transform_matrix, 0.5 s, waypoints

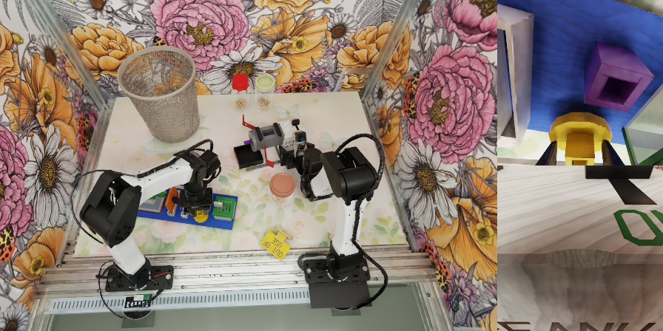R 449 -211 49, 93 23 -29, 24 -97 -2, 85. L 195 127 45, -21 0 -98, 7 -100 -1, 38. Camera -155 -19 937, 51 -2 -86, -4 -100 0
right matrix: 0.286 0.239 0.928 0.449 0.049 -0.971 0.234 -0.211 0.957 -0.022 -0.290 0.049; gripper: 0.085
left matrix: 0.976 0.068 -0.208 0.195 0.069 -0.998 -0.003 0.127 -0.207 -0.011 -0.978 0.045; gripper: 0.038

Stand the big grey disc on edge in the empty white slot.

right matrix: 0.282 0.230 0.931 0.449 0.039 -0.973 0.229 -0.211 0.959 -0.028 -0.283 0.049; gripper: 0.075
left matrix: 0.992 0.079 -0.094 0.229 0.088 -0.992 0.090 0.115 -0.086 -0.097 -0.992 0.131; gripper: 0.022
